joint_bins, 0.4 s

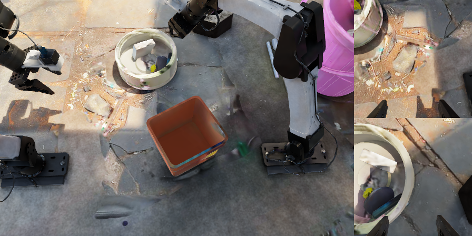R joints 39 123 112 -51 -5 -9, 403 -57 138, 30 36 -88, 76 -65 -1, 59. L joints -3 77 67 -83 30 97, 194 303 173, -9 -50 -86, -99 17 0, 63. Camera -200 -17 781, 40 -3 -92, -5 -100 1

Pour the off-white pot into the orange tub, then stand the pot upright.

148 130 128 133 133 137 162 128 128 128 128 128 128 167
